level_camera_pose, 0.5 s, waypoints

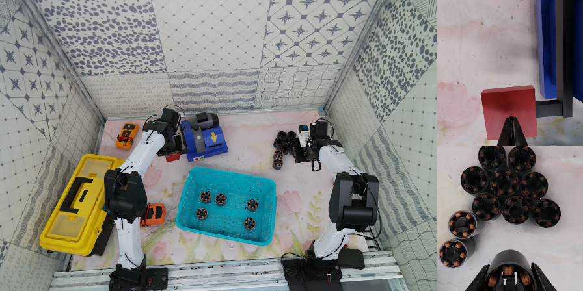R 339 908 555, -5 90 43, 99 0 11, 43. L -209 880 563, -6 96 29, 98 1 19, 2. Camera 995, -1 83 56, 100 1 0
R585727389495590543599500511043 L448720391494596529598501519002

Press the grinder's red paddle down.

R583739392493592539599502515032 L448720391493595530598501520002
